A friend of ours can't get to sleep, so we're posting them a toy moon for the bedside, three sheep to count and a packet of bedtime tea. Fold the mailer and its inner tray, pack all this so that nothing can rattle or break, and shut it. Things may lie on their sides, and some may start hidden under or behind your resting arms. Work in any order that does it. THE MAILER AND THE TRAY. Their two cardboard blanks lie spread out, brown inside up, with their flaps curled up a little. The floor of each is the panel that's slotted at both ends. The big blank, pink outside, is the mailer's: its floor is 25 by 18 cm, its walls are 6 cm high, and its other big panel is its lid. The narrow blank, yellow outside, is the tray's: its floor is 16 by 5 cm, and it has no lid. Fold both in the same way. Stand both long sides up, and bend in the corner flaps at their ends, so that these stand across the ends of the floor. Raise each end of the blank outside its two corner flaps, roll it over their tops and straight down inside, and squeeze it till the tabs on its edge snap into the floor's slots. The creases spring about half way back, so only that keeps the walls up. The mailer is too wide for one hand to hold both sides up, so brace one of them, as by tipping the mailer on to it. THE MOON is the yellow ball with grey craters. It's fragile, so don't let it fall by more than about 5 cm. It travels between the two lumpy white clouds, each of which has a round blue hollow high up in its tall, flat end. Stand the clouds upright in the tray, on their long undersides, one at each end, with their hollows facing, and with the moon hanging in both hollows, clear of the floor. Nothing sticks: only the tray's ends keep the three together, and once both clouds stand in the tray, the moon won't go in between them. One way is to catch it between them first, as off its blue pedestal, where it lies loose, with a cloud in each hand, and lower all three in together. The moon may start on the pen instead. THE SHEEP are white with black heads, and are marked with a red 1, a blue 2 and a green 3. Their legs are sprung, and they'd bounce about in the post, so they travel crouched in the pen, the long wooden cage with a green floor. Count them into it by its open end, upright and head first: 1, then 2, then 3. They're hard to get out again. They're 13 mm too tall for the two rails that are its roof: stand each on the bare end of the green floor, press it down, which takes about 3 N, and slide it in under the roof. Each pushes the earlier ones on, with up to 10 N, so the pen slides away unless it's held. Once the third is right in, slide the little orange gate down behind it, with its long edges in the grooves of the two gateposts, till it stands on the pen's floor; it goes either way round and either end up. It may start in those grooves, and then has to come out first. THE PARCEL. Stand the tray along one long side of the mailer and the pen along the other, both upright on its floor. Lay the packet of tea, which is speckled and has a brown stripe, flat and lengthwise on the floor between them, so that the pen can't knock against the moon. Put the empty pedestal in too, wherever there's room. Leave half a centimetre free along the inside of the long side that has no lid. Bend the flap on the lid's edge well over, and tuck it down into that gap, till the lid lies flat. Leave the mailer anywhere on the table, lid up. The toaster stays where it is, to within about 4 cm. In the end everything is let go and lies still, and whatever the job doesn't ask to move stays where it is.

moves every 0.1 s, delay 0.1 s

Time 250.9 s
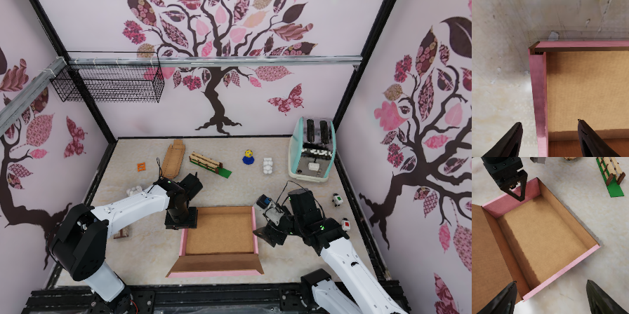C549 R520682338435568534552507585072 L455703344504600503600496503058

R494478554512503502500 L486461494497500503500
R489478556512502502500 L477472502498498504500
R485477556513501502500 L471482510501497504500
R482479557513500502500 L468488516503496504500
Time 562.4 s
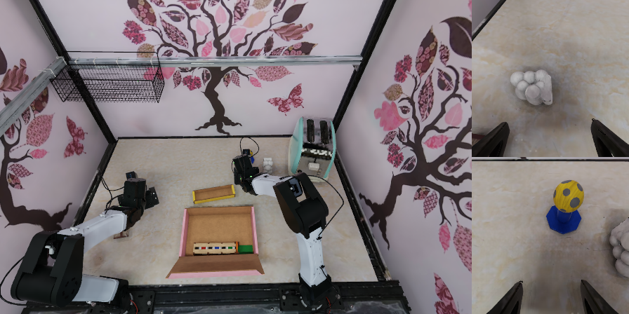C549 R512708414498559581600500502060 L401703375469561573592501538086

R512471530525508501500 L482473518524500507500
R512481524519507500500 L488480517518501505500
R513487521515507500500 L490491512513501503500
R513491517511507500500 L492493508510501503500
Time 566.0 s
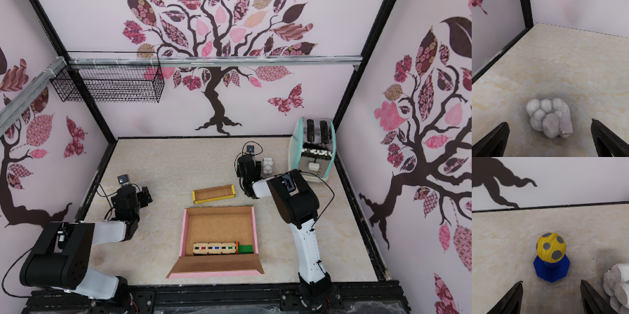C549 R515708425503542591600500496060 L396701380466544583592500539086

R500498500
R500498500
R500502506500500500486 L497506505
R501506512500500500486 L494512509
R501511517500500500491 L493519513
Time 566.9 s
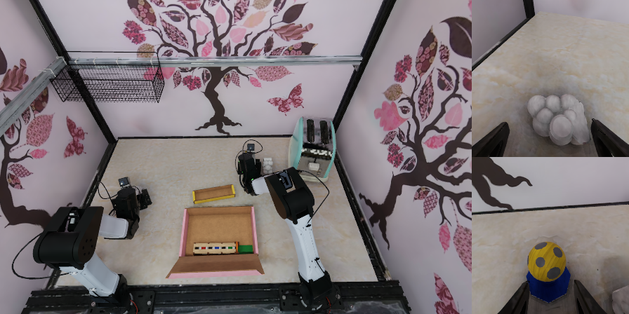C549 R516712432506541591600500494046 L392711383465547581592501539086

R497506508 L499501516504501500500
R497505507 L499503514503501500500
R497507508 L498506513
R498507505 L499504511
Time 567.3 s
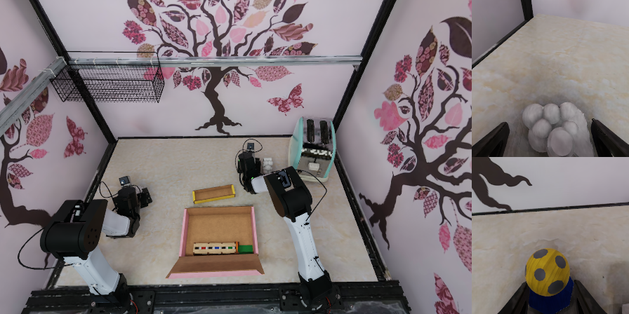C549 R516713435505541591600500494046 L392712386466545582592500539086

R498508505 L499503511
R498508505 L499504511
R497508507 L498507512
R498507505 L499507510
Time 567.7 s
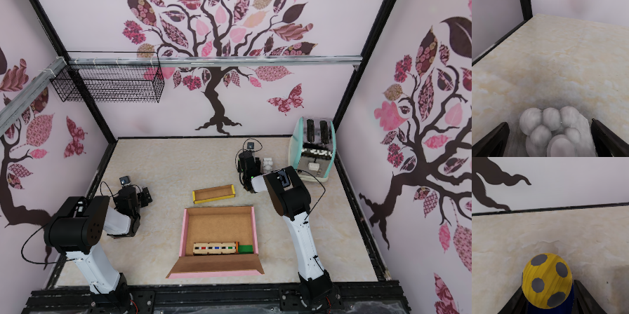C549 R516715437505541591600500494046 L391714387466545583592500539086

R498506502 L500504508
R498505500 L500501507
R497505500 L500500507
R497505500 L500501506
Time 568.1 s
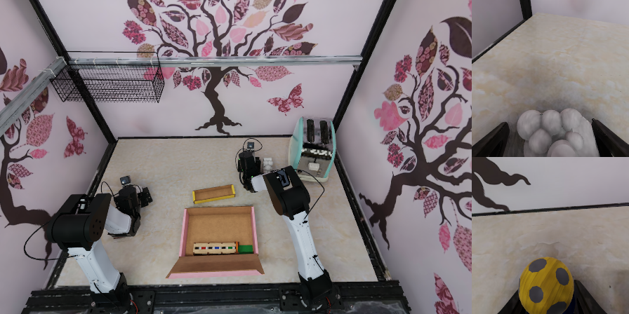C549 R516715437505541591600500494046 L391714388466544583592499538086

R497505500 L500502506
R497505500 L500502505
R497505500 L500502505
R498505499 L500502505
R499504499 L500502505
R499504499 L501502505
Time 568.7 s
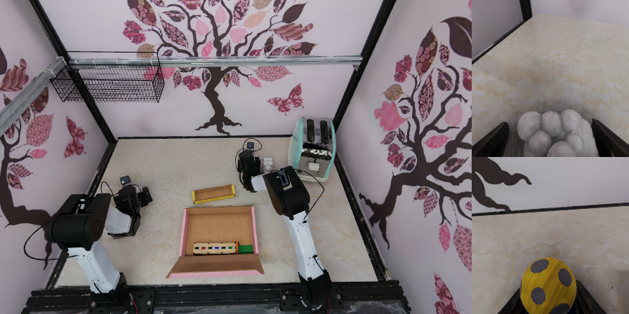C549 R516715437504541591600501495046 L391714388466544583592499538086

R499504499 L500502504
R499504499 L500503503
R499504499 L501503503
R500503499 L501503503
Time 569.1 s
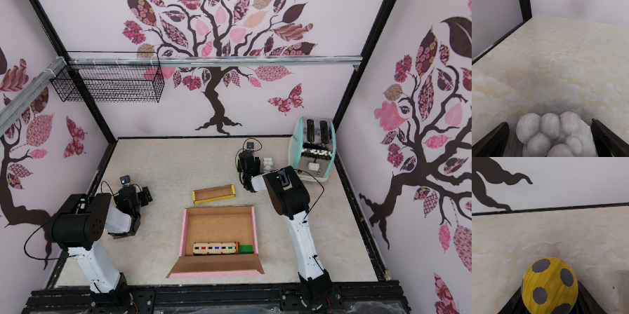C549 R516715437504541591600501496046 L391714388466544583592499538086

R500503499 L500503503
L501503503
L501503503
L501502503
L500502503
L500502503
L500502503
L500502503
L500502503
L501502503
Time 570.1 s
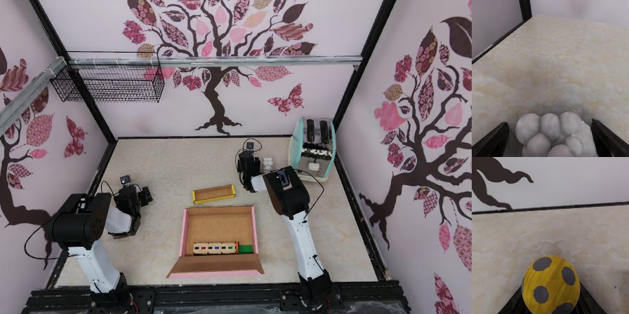C549 R516716437503541591600501496046 L391714389466544583592499538086

L501502502
hold
hold
R501501499500500500464 L501501500500500500467
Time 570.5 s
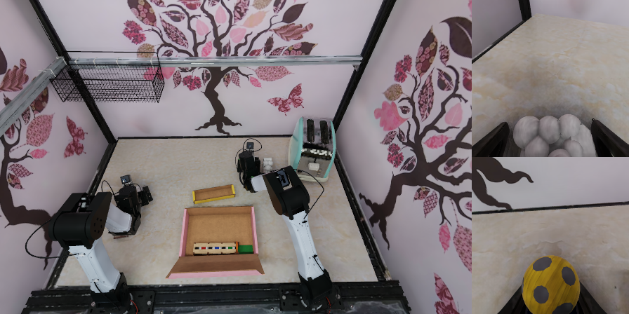C549 R516716437503541591600501496046 L391714389466544583592499538086

R501501499500500500464 L501501500500500500467
R501501500500500500476 L501501500500500500478
R500501499500500500488 L500500500500500500488
R500501499500500500488 L500500500500500500488
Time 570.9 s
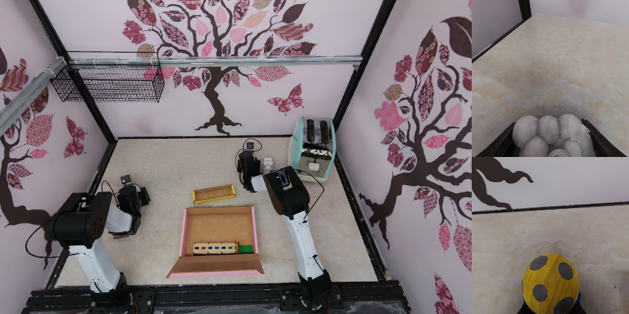C549 R516716437503541591600501496023 L391714389466544583592499538065

R500501499500500500488 L500500500500500500488
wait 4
R499496500 L501485500
R497491500 L501470499
R497490500 L501467499
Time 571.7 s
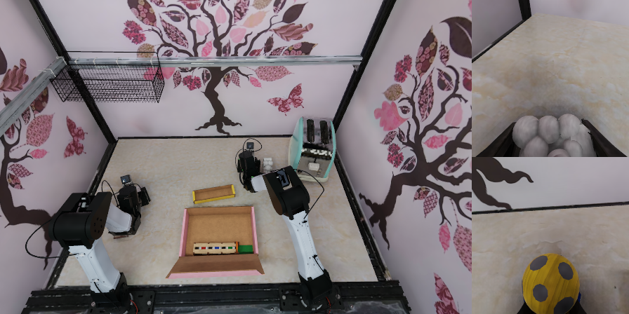C549 R516716437503541591600501496023 L391710389466543583592499538065

R494485499 L504469497494499497490
R491480499 L507483492484499493490
R487479498500496500490 L513497482476499490490
R483477498500492500490 L518504475472498488490
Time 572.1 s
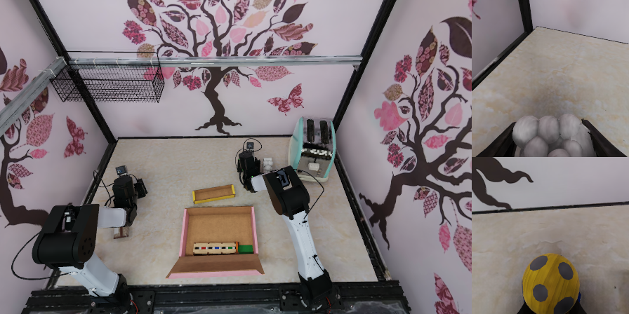C549 R516716437503542591600500496023 L392699391467550580592497540065

R476477496500487500490 L521516468469499487490
R469477495501483500490 L523522466467499486490
R465478494502481500490 L521521464468498486490
R463477493502480501490 L520517464469498487490
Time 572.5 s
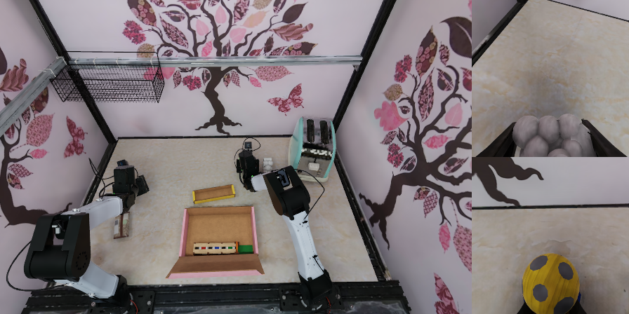C549 R512716437495543590600499506023 L397701387474570566591496540065

R461478492502479501490 L521514465469498487490
R460478491502478501490 L521516464469498487490
R460478490503478501490 L522517463468498487490
R460478490503477501490 L522517460467498487490
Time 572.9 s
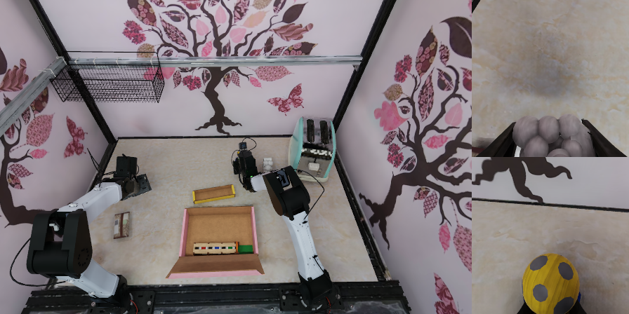C549 R503716435478544587597499525023 L402702382484588545590495542065

R460478490503477501490 L522514460467498487490
R460478490503478501490 L522512460468497487490
R460478490503478502490 L522510459468497487490
R459477491503478502490 L522509457467497487490
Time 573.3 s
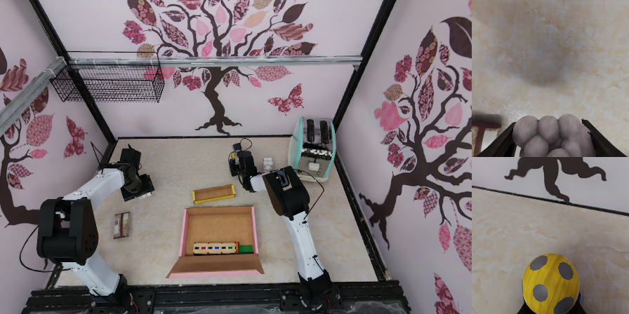C549 R496715433462544581591500542023 L407704377494597522589495545065

R459477492503477502490 L522507456467498487490
R460478493503478502490 L522505455466498487490
R465480495504480502490 L522502454466498488490
R470485496503482502490 L522500453466497488490
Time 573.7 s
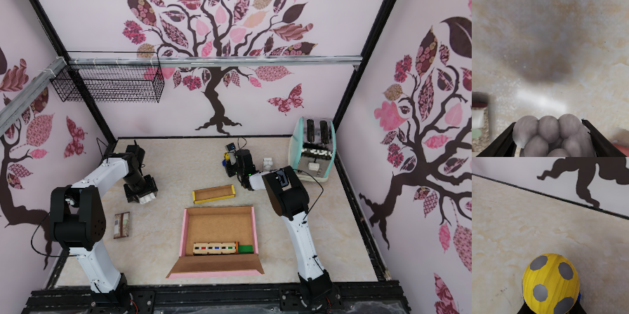C549 R488713431449544574583500556023 L412706373505600501589495546065

R475492496503486501490 L522499453466497488490
R479496497502491501490 L522498453465497488490
R484497498503494501490 L519501457469497489490
R485496500503496502490 L516503461472497491490
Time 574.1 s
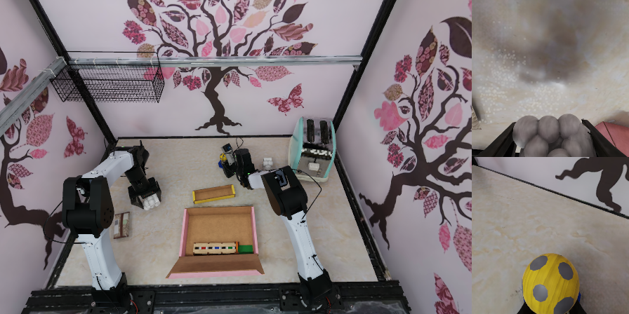C549 R485716430443544569577500563023 L418709366517595475587497549065

R487496501503496502490 L511506466479498494490
R487498500503496502490 L508506473484499496490
R488499500502497502490 L506506477488499498490
R489499499501497501490 L505507477489500498490
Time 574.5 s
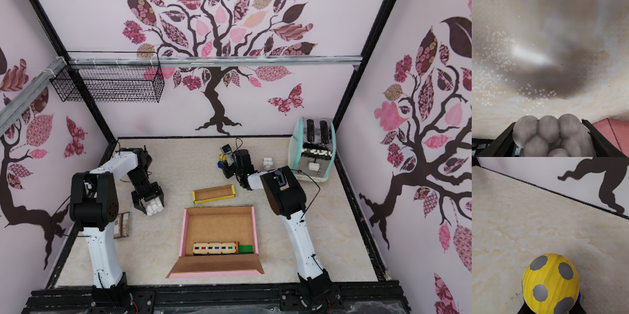C549 R484716430442542570577500564023 L419712364521593469587497550065

R490500498 L504508478490500499490
R490500498 L504508479490500499490
R490500498 L503507480491500499490
R490500498 L503508480491500499490
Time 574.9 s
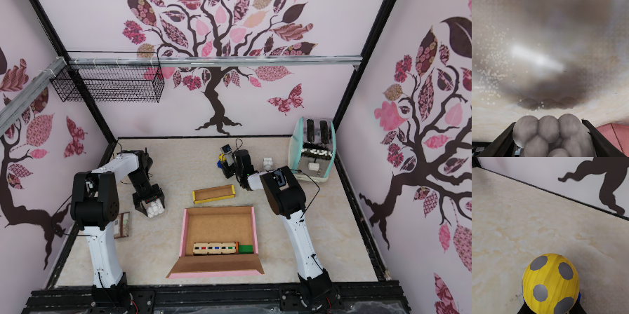C549 R484716430442542570577500564023 L419715364521592468587497550065

R490500498 L503508480490500499490
R491500498 L504505480490500499490
R492500497 L504502480490500499490
R494500497 L503499479491500499490
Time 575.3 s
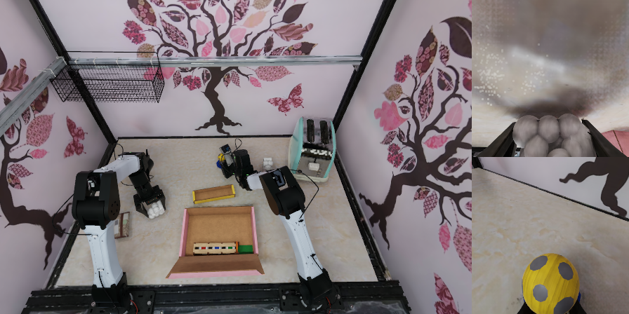C549 R483716430441541570576500565023 L419717364521592468587497550065

R496500498 L503499479491500499490
R496500498 L503499479491500499490
R496500498 L504499479491500499490
R496500498 L504499479491500499490
R496500498 L503499479491500499490
R496500498 L503499479491500499490
R497500498 L503499479491500499490
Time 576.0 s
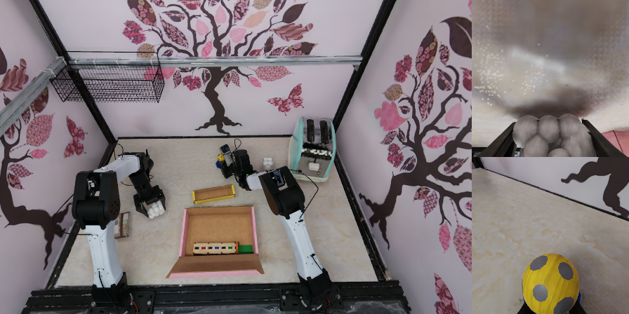C549 R482716430441541569576500565023 L419717364521592468587497550065

R498500499 L504499479491500499490
L504499479491500499490
L504499479491500499490
L503499479491500499490
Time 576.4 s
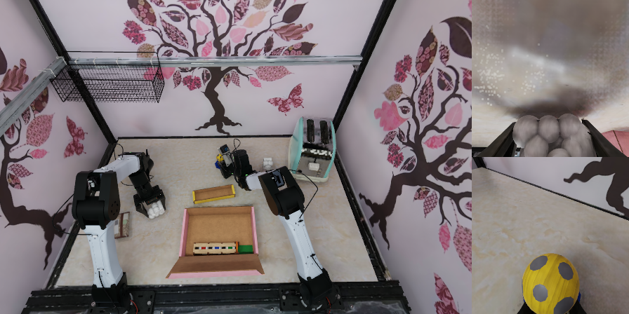C549 R481716430440542568575500566023 L419717364521592468587497550065

R501500500500500500540 L501500490495500500521
R500501500500500500540 L499500500500500500521
R500500500500500500533 L500500499500500500515
R501498502501501500514 L500499495
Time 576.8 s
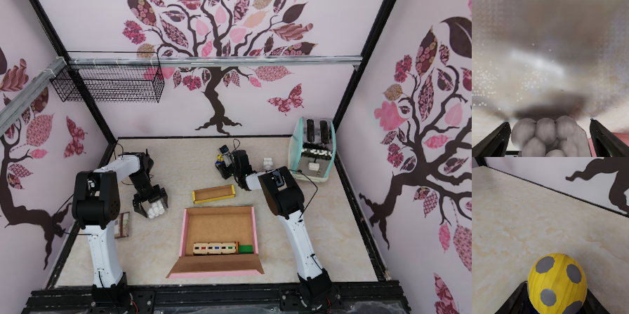C549 R480716429439542567574500567062 L419718367521594472587495549084

R505497502 L499483492495500500500
R507496501 L497468494495500500500
R508495500 L496457494494500500500
R511492497 L496462486495502499500
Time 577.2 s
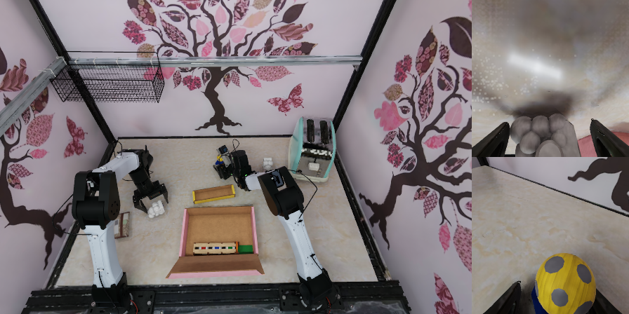C549 R480716429439542567574500567064 L419713372521595477587492549084

R514488493 L497471477496505498500
R517484489 L498479474501510497500
R518480487 L498479476507513496500
R519474488 L498481481512515495500
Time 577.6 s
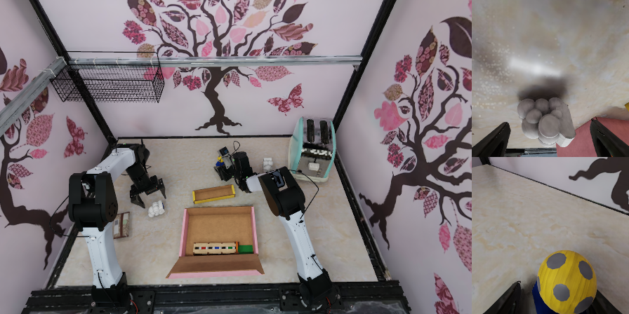C549 R482716425439543566574500568064 L418707369522596481591487540084

R521469491 L498484488515516495500
R527459493502502502500 L499487491517517494500
R531450495503502502500 L500489493518517494500
R535444496505503502500 L501489493518518494500
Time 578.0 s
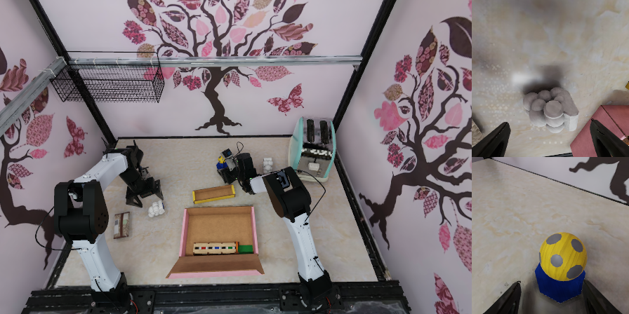C549 R487714421440547565574502567064 L417705368524597494595479524084

R537444496505504502500 L501489494519518494500
R540454495503510501500 L502489493519518494500
R543465494500517500500 L502490492519518494500
R548474495498523500500 L502490492519518493500
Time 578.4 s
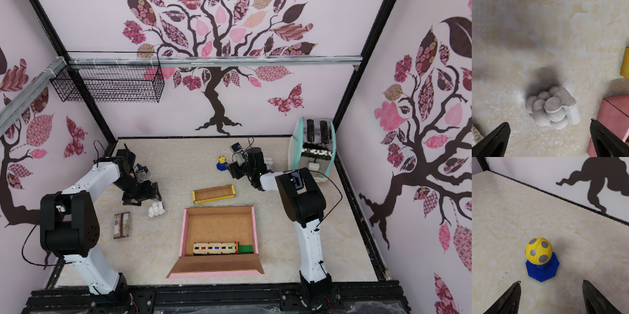C549 R498703419445547570579501561064 L416703367529595511596471501084

R552476497497527500500 L502490493519519493500
R557476499497530500500 L503491493519519493500
R560475500498532500500 L505491493520519493500
R561475499498532500500 L506491493520519493500
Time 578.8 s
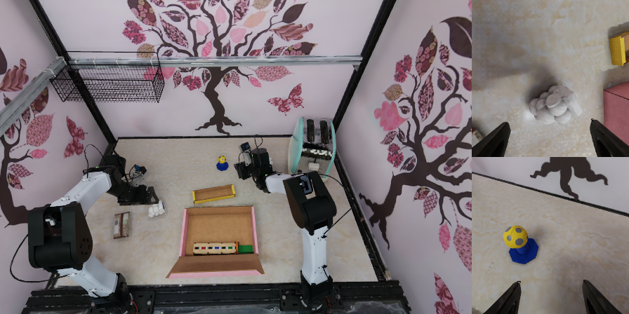C549 R509701417461552576590502544064 L415702367535591522593469482084

R561477498498532500500 L506491493520520493500
R562478496498532499500 L506490494521520493500
R561480495497532499500 L507491492520520493500
R548481495499525500500 L508491492515515494500
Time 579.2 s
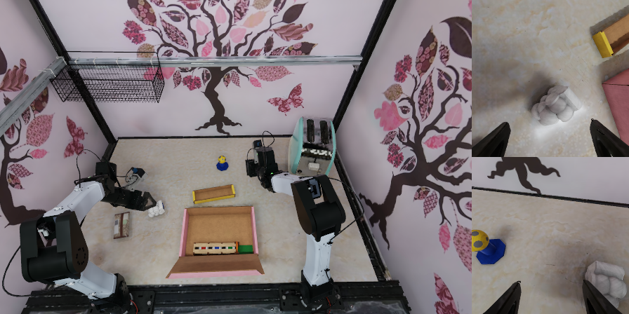C549 R525699417486558580599501517064 L414701366544583534586471459084

R544485496500523500500 L508491493516516493500
R541486498500522500500 L508491492516516493500
R535484499502518500500 L508493491513513494500
R527487502503514500500 L509492491513513494500
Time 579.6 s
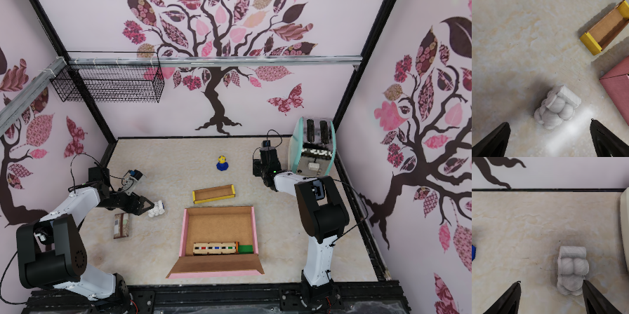C549 R532701415498562579600500503064 L413700366550577539581475447084

R520488506505510501500 L510491491513513494500
R516491508506508501500 L508492491512512493500
R515492508506507501500 L509493491509510494500
R514492508506506501500 L510494490512513493500
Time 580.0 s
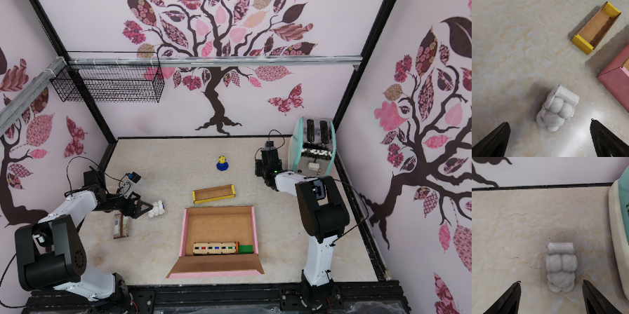C549 R534701416501562579600500500064 L413699366556571543575480436084

R513491506505506501500 L510495489514515492500
R512489506505506501500 L509497488516517491500
R512489505505506500500 L510498489518519491500
R512489505505505500500 L512499489518520490500
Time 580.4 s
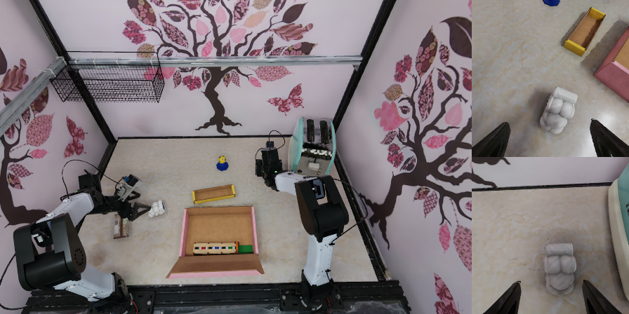C549 R534702416501562579600500499064 L413699366565561546563491423084

R512489505505505500500 L513499488519520490500
R511489505505505500500 L513500489514516490500
R511489505505505501500 L512501489509511491500
R512489505505505500500 L511501490504507492500
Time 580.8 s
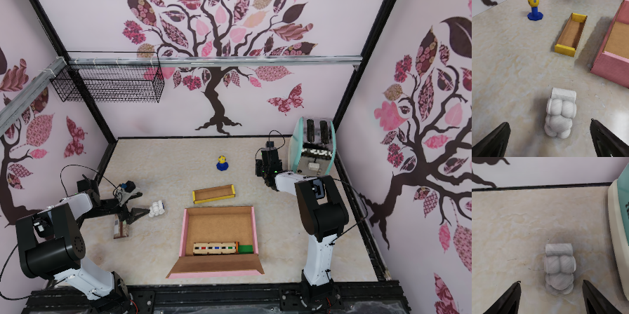C549 R534702416501562579600500499064 L413700365573552545551502414084

R511489505505505500500 L510500490501504493500
R511489505505505500500 L509499490499502493500
R512489505505505501500 L509498490498501493500
R511489505505505501500 L509499489497501493500
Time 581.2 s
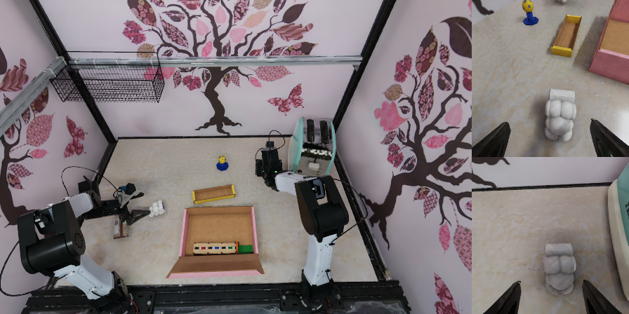C549 R534702416501562579600500499064 L413701366573551545549505413084

R511489505505505500500 L509499489497501493500
R511489505505505500500 L509498489496501493500
R511489505505505500500 L509498489496501493500
R512489505505505501500 L509498489496501493500
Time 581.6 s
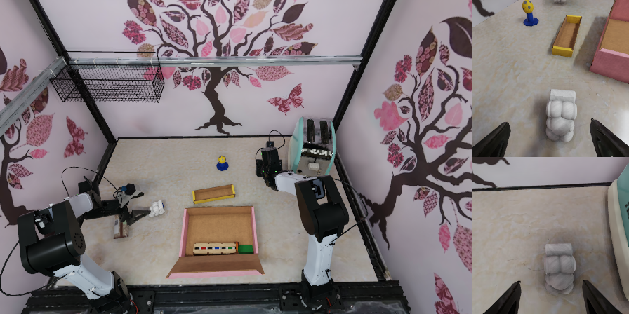C549 R535702416501561579600500499064 L413701366573551545549506413084

R511489505505505501500 L509498489496500493500
R510490504505505501500 L509498489496500492500
R509491503504504500500 L509498489495500492500
R508492503504504500500 L509498489495500493500
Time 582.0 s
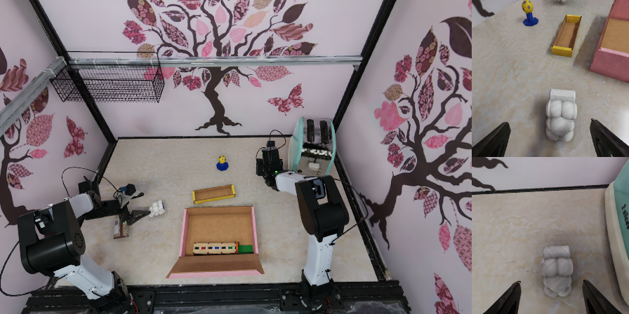C549 R535701417502560580600500498064 L414701366574551545549506413084

R508493502503504500500 L508498489495500493500
R508493502503504500500 L508498490495500493500
R507493502503503501500 L508498489495500493500
R507493502503503501500 L508498489495500493500
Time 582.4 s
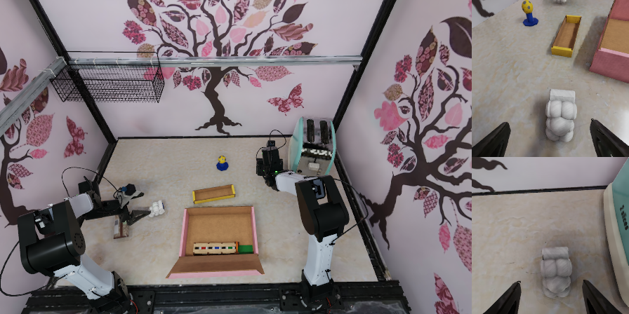C549 R536701417502560580600500497064 L414701366574551545549506413084

R507493502503503501500 L508498489495500493500
R507493502503503501500 L508498490495500493500
R507493502503503501500 L508498489495500493500
R507493502503503501500 L508498490495500493500
R506494501503503501500 L507498490495500493500
R505495500502502500500 L507498490496500494500
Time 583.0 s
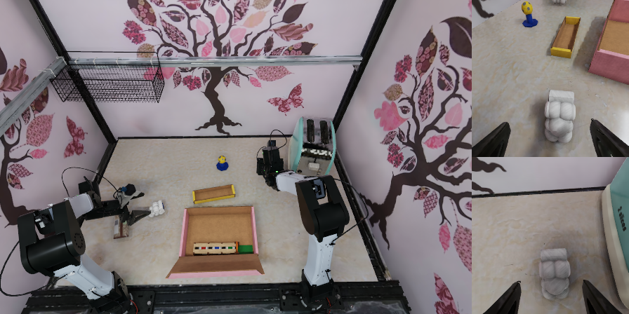C549 R537700418503559581600500496064 L414701365574550545549505413084

R503496499 L507499491495500494500
R502496499 L507499491496500494500
R502496499 L507499491496500494500
R502496499 L507499491496500494500
R502496499 L506499491496500495500
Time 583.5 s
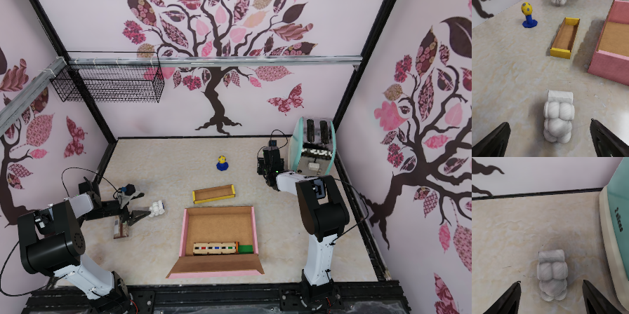C549 R537700417504559581600500495064 L414701365575549545549505413084

R501496499 L506499492496500495500
R501496500 L506499492496500495500
R500495500 L506498492496500495500
R500494500 L506499492496500495500
R500502504501499500506 L510505494496505495486
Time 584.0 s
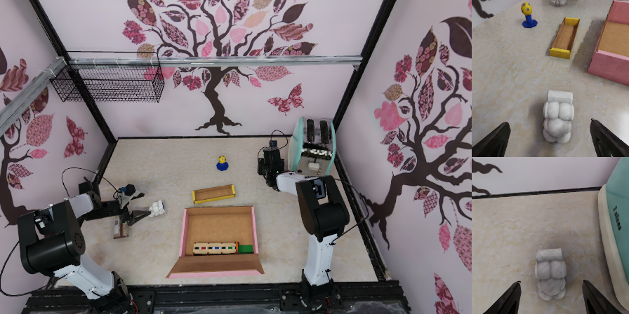C549 R537701417504559581600500495064 L414701365575549545549505413084

R500508508501498500506 L514512495495509495486
R500515512501496500500 L517516497495513495492
R499522513500495500500 L517513499497514496500
R497523510499494500500 L516506497498511496500
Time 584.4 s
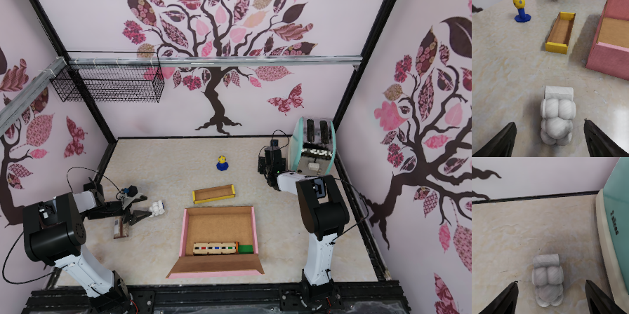C549 R539702420504557582600501494069 L416707366579550536541501409071

R495518510499494500500 L515503496498508496500
R493512510500495500500 L515502495498505496500
R493512511500496500500 L515502496497504496500
R493511510500496500500 L513501497497503496500
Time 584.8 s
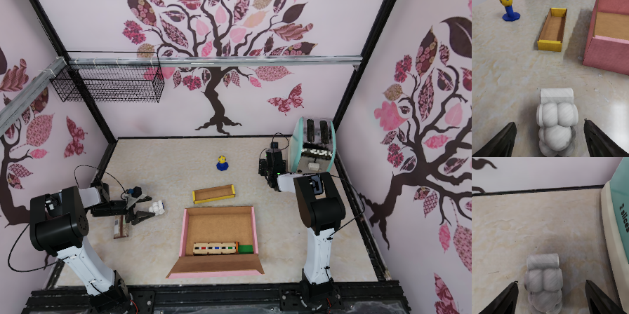C549 R539707421503558581600500497069 L418709366581550532535502406071

R494509511500496500500 L512501498497502496500
R495508511501497500500 L512502498498501496500
R495508512501497500500 L512502498498501496500
R495509511500497500500 L512502497497500495500
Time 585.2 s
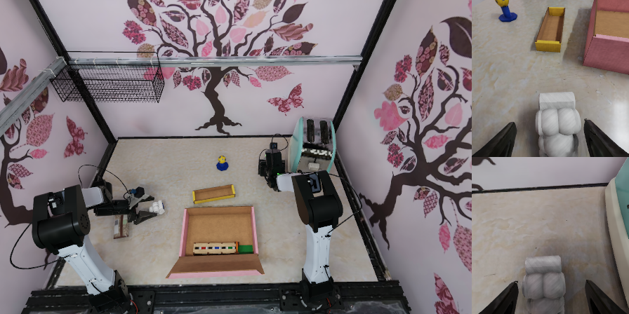C549 R539709423502558582600500497069 L420710368581550532534504406071

R495507509500497500500 L511502495495500495500
R494505508500497500500 L510501493495500495500
R494504506500497500500 L510500493495500495500
R494504506500497500500 L509500492495500495500
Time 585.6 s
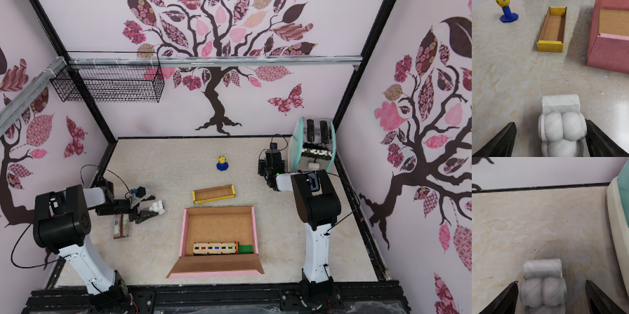C549 R539709424502558582600500497069 L420711368580550532535505406071

R494505505500497500500 L509499492495501495500
R494505505500497500500 L509499492495501495500
R494505505499497500500 L509499492495501495500
R495506505499497500500 L509499492495501495500
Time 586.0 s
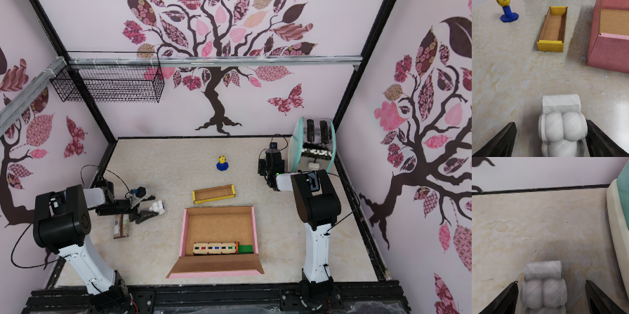C549 R539709424502557582600500497069 L420711368580550532535505406071

R495506504499497500500 L509499492495501495500
R495506504499497500500 L509499492495501495500
R495506504499497500500 L509499492495501495500
R495507504499497500500 L509499492495501495500
R495507504499497500500 L508499492495501495500
R496506504 L506499493496500496500
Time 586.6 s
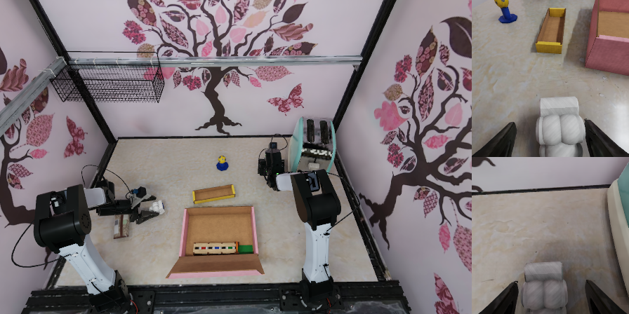C549 R539710424502557582600500498069 L421711368582549531534502406071

R496503504 L504499495497500498500
R496502504 L502499496
R497502504 L502499497
R497503503 L501499497
